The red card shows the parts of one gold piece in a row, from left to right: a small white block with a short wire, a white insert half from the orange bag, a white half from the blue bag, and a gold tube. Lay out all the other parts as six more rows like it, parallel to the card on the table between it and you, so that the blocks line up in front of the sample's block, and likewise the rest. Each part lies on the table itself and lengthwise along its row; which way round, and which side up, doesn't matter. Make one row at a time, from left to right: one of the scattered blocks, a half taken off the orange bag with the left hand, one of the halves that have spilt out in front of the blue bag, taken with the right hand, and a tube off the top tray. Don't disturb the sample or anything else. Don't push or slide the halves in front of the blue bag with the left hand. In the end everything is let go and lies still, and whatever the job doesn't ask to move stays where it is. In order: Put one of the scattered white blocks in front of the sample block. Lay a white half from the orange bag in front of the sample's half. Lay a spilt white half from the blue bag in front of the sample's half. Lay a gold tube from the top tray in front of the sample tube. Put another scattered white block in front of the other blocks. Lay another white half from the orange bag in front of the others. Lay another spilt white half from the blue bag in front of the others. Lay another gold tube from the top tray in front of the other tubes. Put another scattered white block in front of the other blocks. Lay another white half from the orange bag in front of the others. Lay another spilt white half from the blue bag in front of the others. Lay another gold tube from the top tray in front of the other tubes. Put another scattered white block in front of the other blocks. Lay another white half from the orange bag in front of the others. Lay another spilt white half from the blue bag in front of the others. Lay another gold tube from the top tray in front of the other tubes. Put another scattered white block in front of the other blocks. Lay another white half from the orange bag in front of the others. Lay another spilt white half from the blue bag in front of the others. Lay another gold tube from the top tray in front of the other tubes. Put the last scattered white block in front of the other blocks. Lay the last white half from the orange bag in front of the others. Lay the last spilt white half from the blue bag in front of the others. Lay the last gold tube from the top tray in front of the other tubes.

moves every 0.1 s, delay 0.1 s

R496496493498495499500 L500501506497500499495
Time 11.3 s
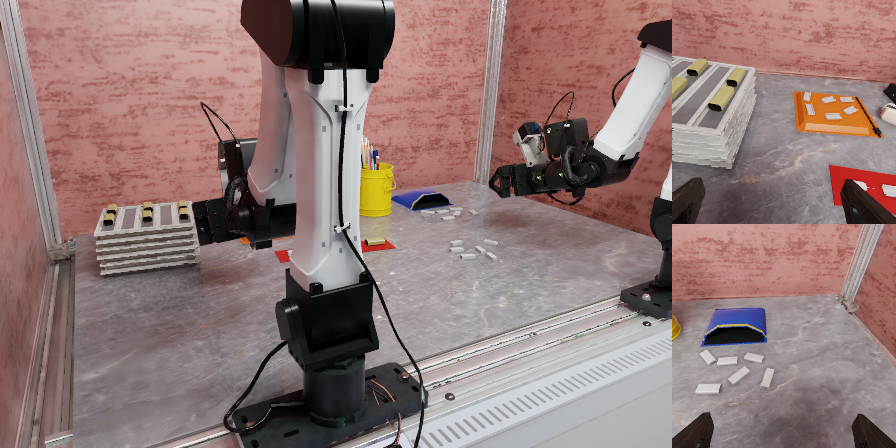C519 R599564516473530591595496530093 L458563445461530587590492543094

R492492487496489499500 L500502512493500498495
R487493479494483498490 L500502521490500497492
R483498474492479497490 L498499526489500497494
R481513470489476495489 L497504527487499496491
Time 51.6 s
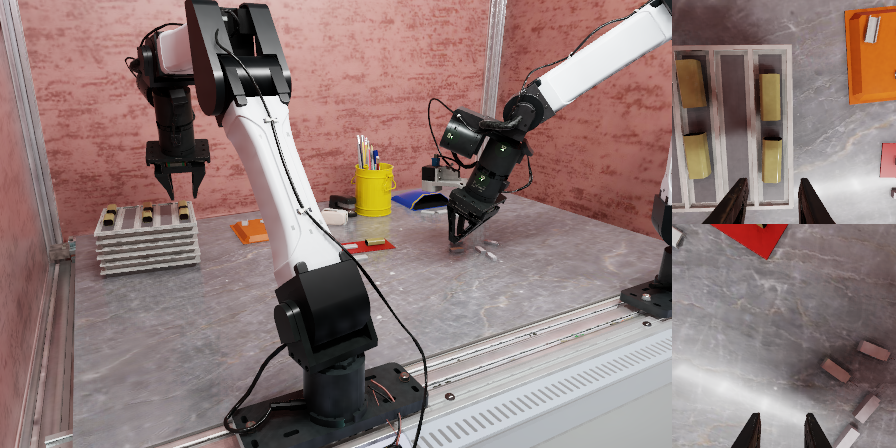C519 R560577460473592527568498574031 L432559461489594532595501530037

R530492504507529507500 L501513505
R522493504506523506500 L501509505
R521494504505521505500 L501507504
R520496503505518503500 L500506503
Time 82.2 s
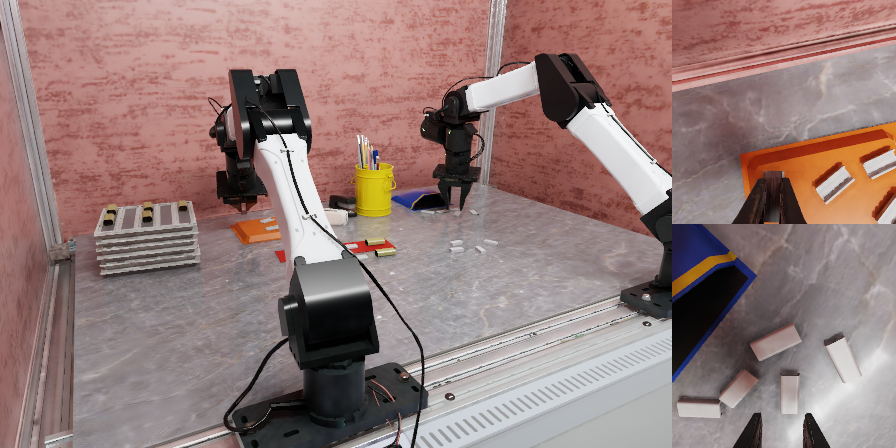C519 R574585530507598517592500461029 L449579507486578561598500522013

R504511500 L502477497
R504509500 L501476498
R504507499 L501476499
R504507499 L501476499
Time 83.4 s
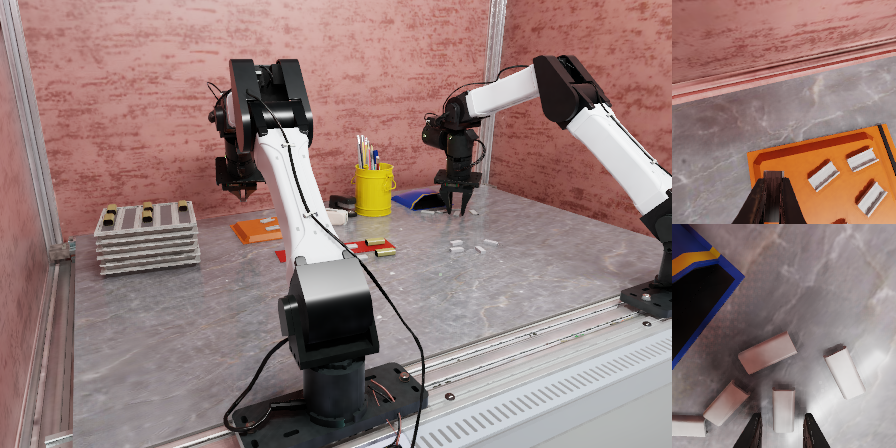C519 R575588531507598516592499462029 L450571507486576563598500522013

L501506500
L501506500
L501506500
L501506500
L501506499
L501506499
R500501499500500500479 L506493494499505500500
R501501499500500500479 L511480488499511500500
R500501500500500500489 L511479488499511500500
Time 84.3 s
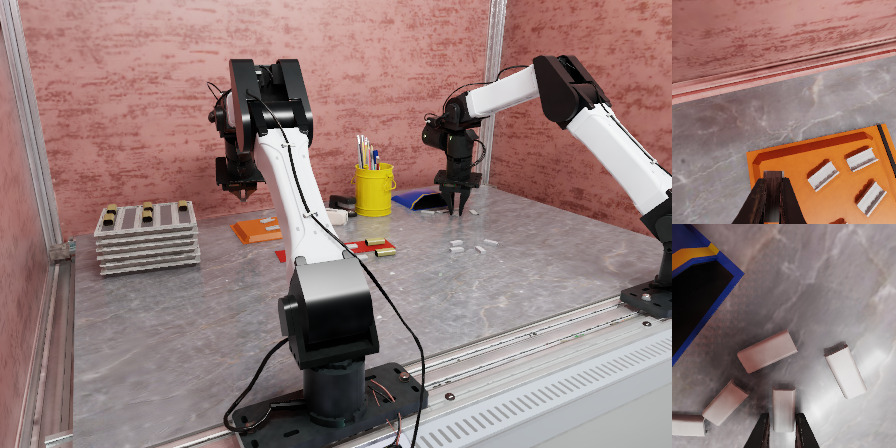C519 R575588530507598516592499462016 L450572507487577563598500521013

R500501500 L518479480500515501500
L522482475502519501500
R500493500 L528495470502522501500
R500484500500500500504 L528501475504524502500
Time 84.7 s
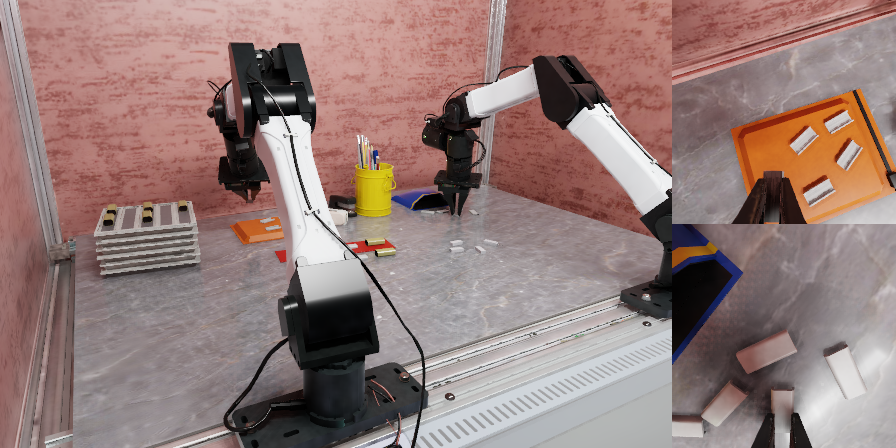C519 R575588530507598516592499462013 L457571497498580560600498505013

R500484500 L520498486506519502500
R500474501 L521499487506520502500
R499466502 L522498485507522502500
R499463502 L527497478507524502500
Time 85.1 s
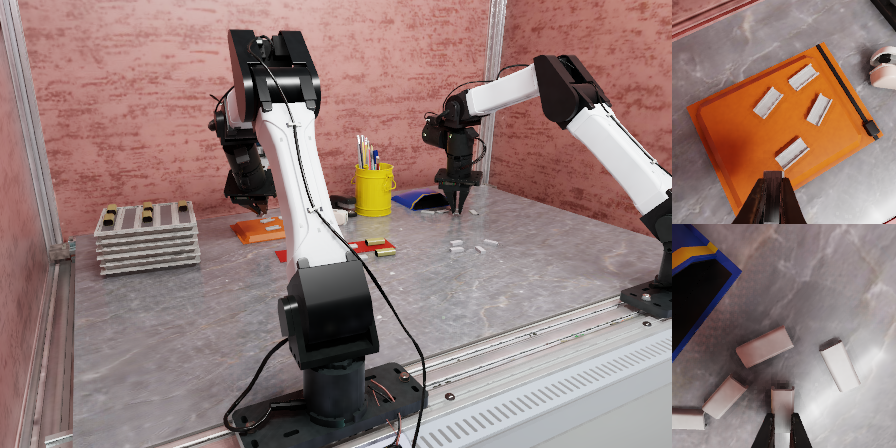C519 R575586530508599515592499462013 L463576491509581559599497489013

R500464502 L529496475507526502500
R501472499 L531492475507526502500
R502477499 L531490475507527502500
R502483499 L533489473507527501500
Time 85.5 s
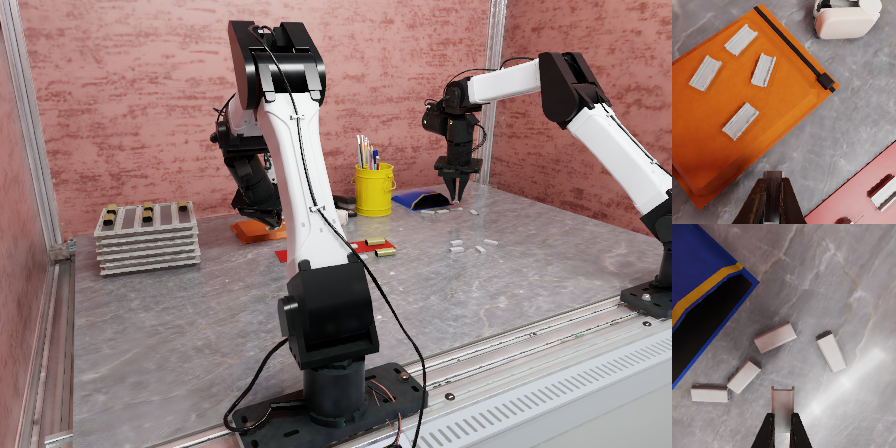C519 R574579531507598516592499462013 L472579482522580556595497468013

R501485500 L536491471506528501500
R500486501 L538493467505528500500
R499486502 L539495464503528499500
R499486503 L540496461502528499500
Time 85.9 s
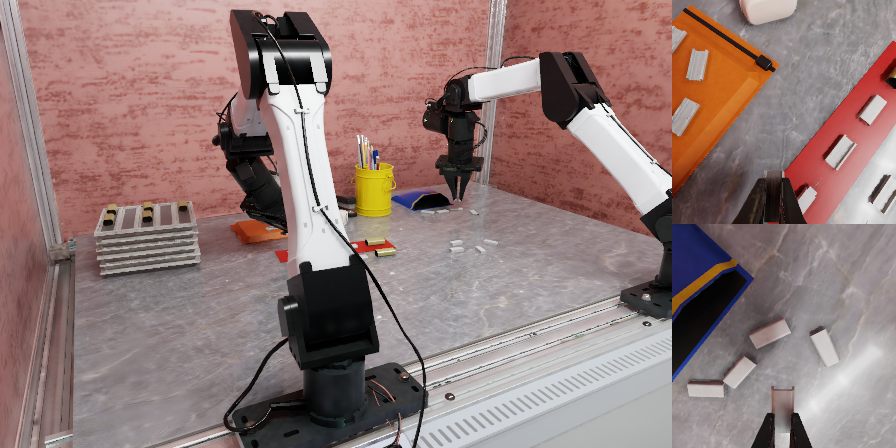C519 R575579530508599514592498462013 L479579474533579552585499447013

R499486503 L542497460502528499500
R499488503 L534496470502522498500
R500492501 L534497469502521498500
R500495500 L534498467501522498500
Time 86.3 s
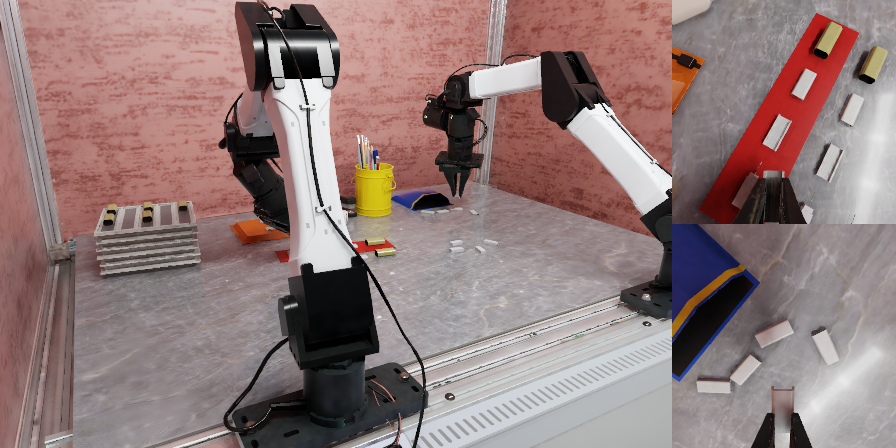C519 R575576531507599515592499462013 L488580464544578544571500430013

R500496500 L530498470501518497500
R500496501 L532498469501520497500
R500496501 L532499467501521497500
R499496501 L528499472500518497500
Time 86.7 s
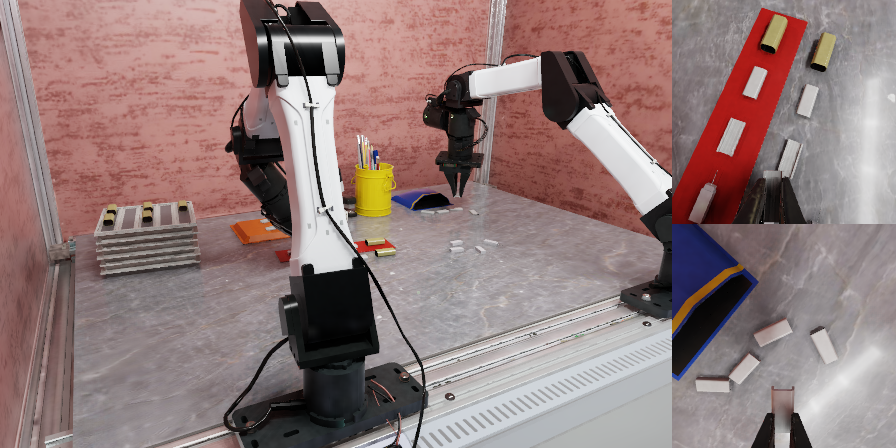C519 R575576530508599515592499462013 L495581458550578537559501419013

R500496501 L528501472500518497500
R500496501 L526503474500518496500
R500496501 L524504474499516496500
R500497501 L520507479499514496500
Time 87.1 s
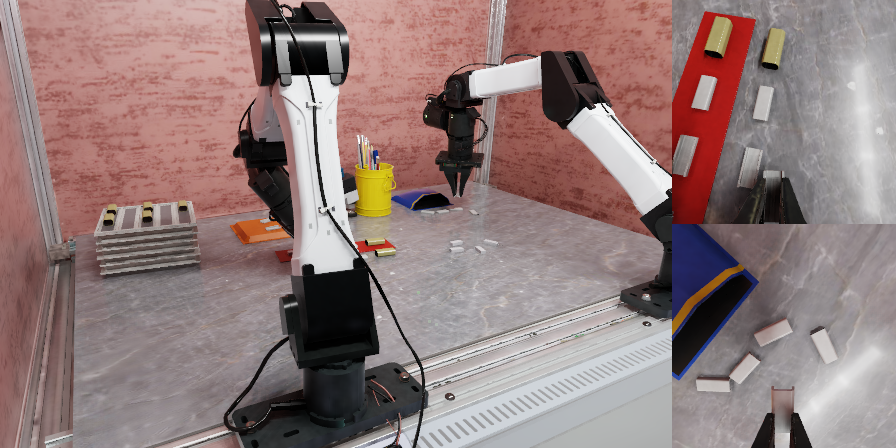C519 R575576530507599516592499462013 L501583451555578529544502410013

R500498501 L516510483499512496500
L513511485498510496500
L511512488496508495500
L509513491495505495500
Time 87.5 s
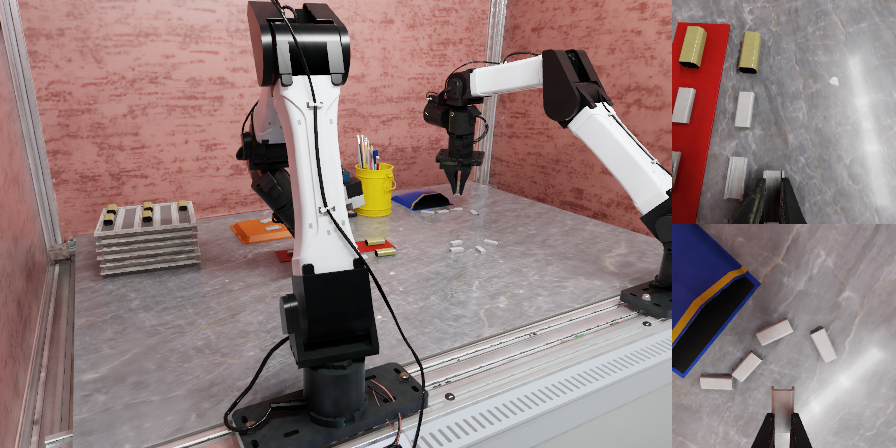C519 R575575531507598516592500462013 L502584451556578527537505407013

L507511494496504495500
L505506499497503495500
L504504501498502495500
L504504500497502495500
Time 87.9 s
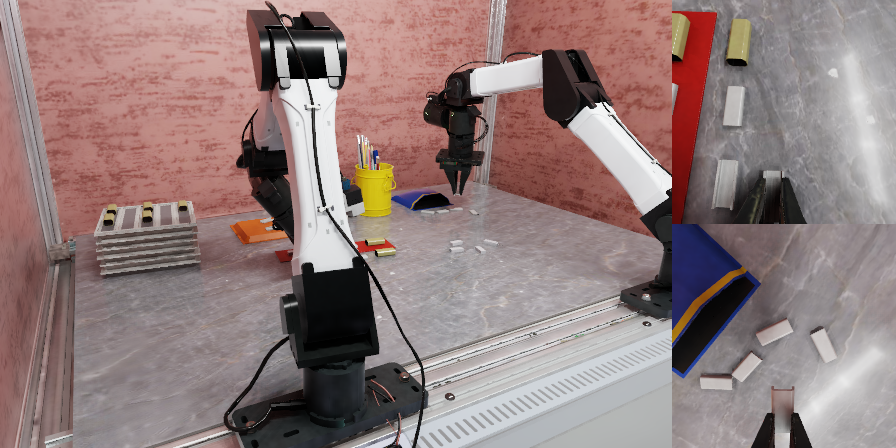C519 R575575531507598516592500462013 L502587451557579524535504406013

L506504496497502495500
L507503494497502495500
L507502493497502495500
L507502493497502495500
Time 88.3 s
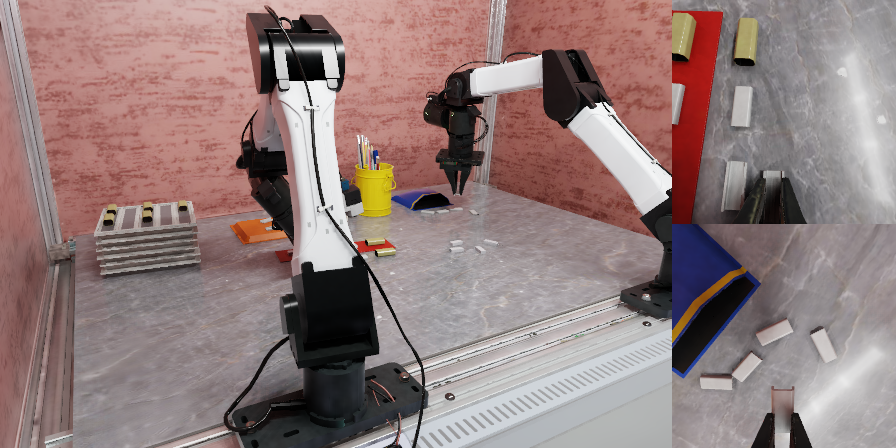C519 R575575531507598516592500462013 L501587452557579524534504406013

L507502493497502495500
L506502494497501496500
L505501495498501497500
L503500497
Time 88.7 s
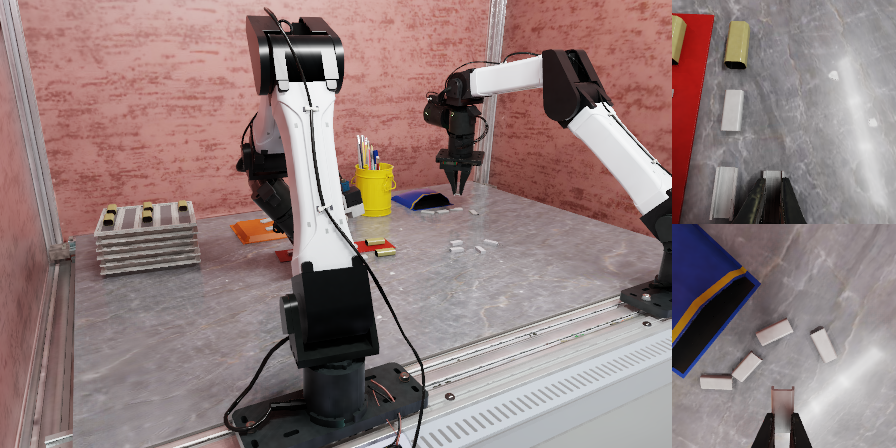C519 R575575531507598516592500462013 L503588451560577522533501406013

L501500499
hold
hold
hold
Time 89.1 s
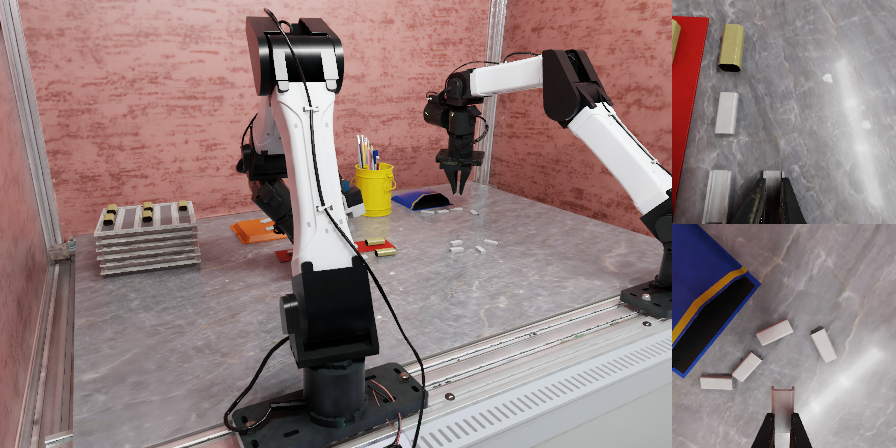C519 R575575531507598516592500462013 L503588450561576521533500405013

hold
hold
R496492492500493500500 L500499500500500500521
R492484483500487500500 L500499500500500500521
R487485472500480500500 L500487500500500500514
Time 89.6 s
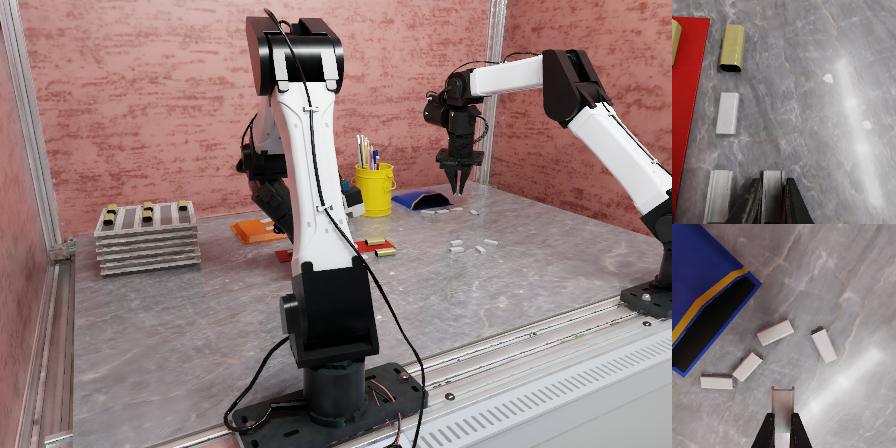C519 R575575530507598516593499464013 L503588450561576521533500405026

R483488464500475500500 L500476500
R477498460500472501500 L492467503500494501500
R474508461500470502500 L485462504500488502500
R475514463500470502500 L474462507500482503500
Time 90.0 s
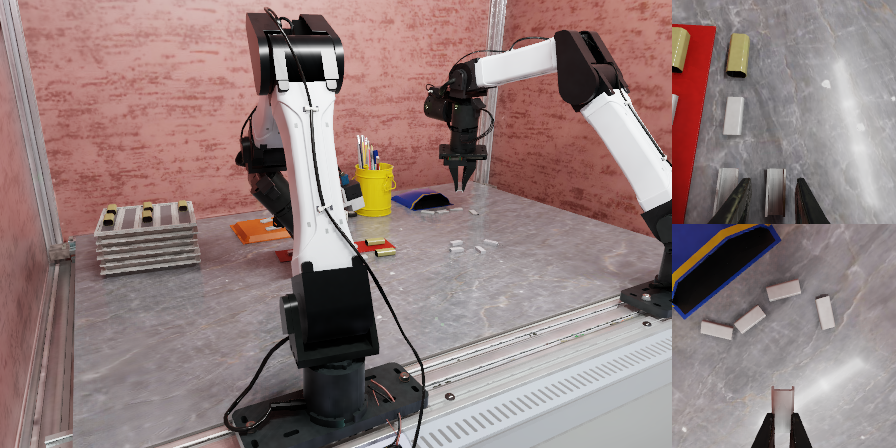C519 R573571520505598517599497485013 L503584451561576521534499406032

R475514465500471503500 L466466511500478504500
R473509466501471503500 L460473513499475504500
R472505466501471504500 L459477513499474505500
R472502465501470504500 L457478515499474505500
